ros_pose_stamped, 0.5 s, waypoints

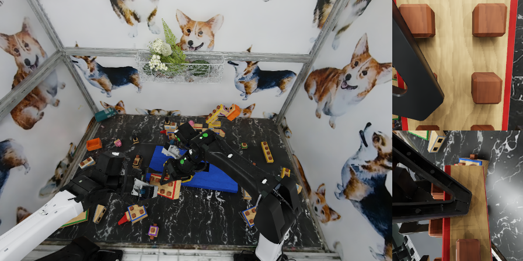R 220 45 210, -31 65 -69, 39 -58 -72, 44. L 219 89 182, 25 -77 -59, -84 13 -53, 85. Camera -49 -51 803, 65 0 -76, 2 -100 2
right_pose: {position: {x: 0.2204, y: 0.0449, z: 0.2101}, orientation: {x: -0.886, y: -0.251, z: 0.066, w: 0.385}}
right_gripper: {position: 0.0439}
left_pose: {position: {x: 0.2192, y: 0.0893, z: 0.1816}, orientation: {x: 0.495, y: -0.741, z: 0.438, w: 0.122}}
left_gripper: {position: 0.0847}

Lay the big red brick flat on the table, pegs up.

right_pose: {position: {x: 0.2213, y: 0.0456, z: 0.2090}, orientation: {x: -0.887, y: -0.251, z: 0.064, w: 0.383}}
right_gripper: {position: 0.0000}
left_pose: {position: {x: 0.2246, y: 0.0892, z: 0.1802}, orientation: {x: 0.494, y: -0.741, z: 0.441, w: 0.115}}
left_gripper: {position: 0.0851}
